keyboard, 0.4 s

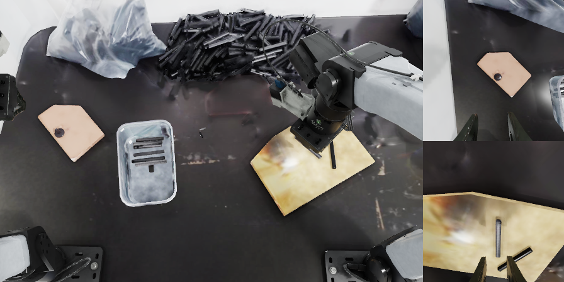R 184 644 267, 0 100 1, 71 -1 70, 24. L -356 529 288, 1 95 32, 100 0 -3, 34. Camera 706, -2 92 38, 100 2 0

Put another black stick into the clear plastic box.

R> d2 f23 w3 k1
